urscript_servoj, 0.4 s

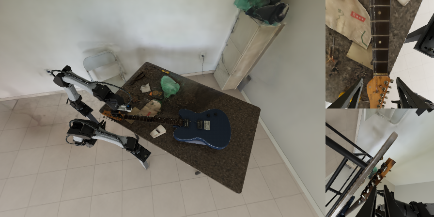R joints 117 143 76 -83 81 21, 12 29 28, 94 33 -9, -14 61 78, 16. L joints -73 106 83 -49 -3 -9, 133 -87 106, 15 -29 -95, -89 -45 0, 70. Camera -112 -614 988, 43 30 -85, 58 -82 1
servoj([2.0433, 2.4896, 1.3307, -1.4434, 1.4057, 0.3719]) # right
rq_move(210) # right
servoj([-1.2693, 1.8463, 1.4531, -0.8505, -0.0585, -0.1534]) # left
rq_move(64) # left

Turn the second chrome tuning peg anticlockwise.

servoj([2.0754, 2.4863, 1.3190, -1.4613, 1.4283, 0.4501]) # right
rq_move(212) # right
servoj([-1.2755, 1.8235, 1.4739, -0.8892, -0.0592, -0.1607]) # left
rq_move(62) # left
